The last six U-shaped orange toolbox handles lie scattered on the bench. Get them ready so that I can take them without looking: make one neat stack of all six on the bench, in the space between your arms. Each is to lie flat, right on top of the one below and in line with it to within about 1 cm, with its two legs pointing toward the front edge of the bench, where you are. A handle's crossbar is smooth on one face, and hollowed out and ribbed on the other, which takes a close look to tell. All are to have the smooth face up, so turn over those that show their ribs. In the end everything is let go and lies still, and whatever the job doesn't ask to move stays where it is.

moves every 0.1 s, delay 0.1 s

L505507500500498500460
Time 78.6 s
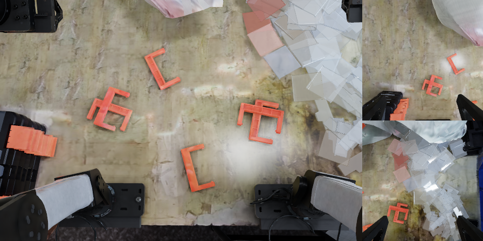C575 R564602326502589546600499498095 L431603327500590545600502497095

L510514501500497500460
L523532502500492500470
L533542502502488500490
L539550504504483500495
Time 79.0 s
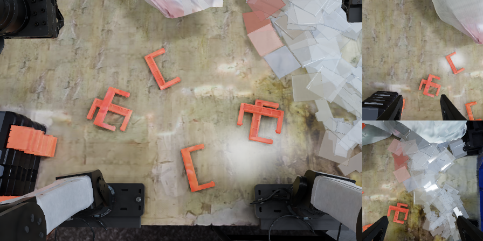C575 R564602326502589546600499498095 L437611327500591541600501498049

L537551508506478501500
L536552513508475501500
L535552515510473501500
L535555516510472500500
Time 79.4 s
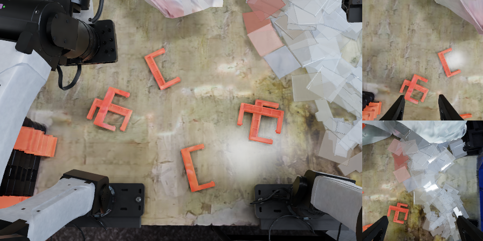C575 R564602326502589546600499498095 L453631325494592539600503508046

L536559517510472500500
L535565517510473500500
L535567516511474499500
L525554514511478499500
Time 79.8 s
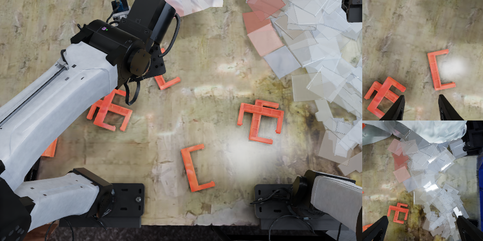C575 R564602326502589546600499498095 L467654327484591538596505527046

L517540513511482498500
L507518512510487498500
L501507509508491500500
L497502504505495501500
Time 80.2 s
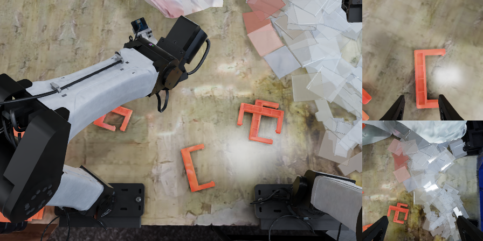C575 R564602326502589546600499498095 L474667329481589542591501541046

L494502500502497503500
L493503497500498504500
L493503496499498504500
L492503496499499504500
